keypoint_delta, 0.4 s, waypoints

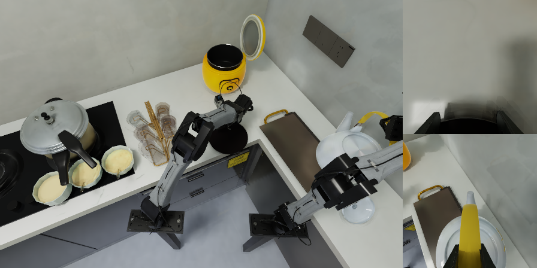R 555 559 396, 5 65 76, 100 1 -8, 20. L 80 879 644, -25 81 53, 91 2 41, 61. Camera 900, -1 84 54, 100 1 0

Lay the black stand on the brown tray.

R500499501520502496480502500 L499467494506506494498506490
